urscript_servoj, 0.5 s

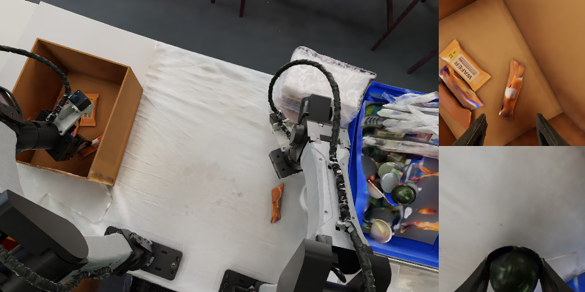R joints 6 104 71 -56 0 -34, 321 -117 58, 0 1 -100, 64 -77 -1, 54. L joints 57 96 68 -60 20 80, 213 379 103, 31 -14 -94, -40 -92 0, 55. Camera 150 3 775, 21 7 -97, 33 -95 0
servoj([0.1130, 1.8228, 1.2326, -0.9817, -0.0043, -0.5870]) # right
rq_move(108) # right
servoj([0.9953, 1.6692, 1.1905, -1.0387, 0.3429, 1.3984]) # left
rq_move(105) # left

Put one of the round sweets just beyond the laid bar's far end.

servoj([0.0918, 1.7659, 1.1218, -0.8539, -0.0530, -0.5891]) # right
rq_move(121) # right
servoj([0.9782, 1.6872, 1.1109, -0.9297, 0.3063, 1.3275]) # left
rq_move(104) # left
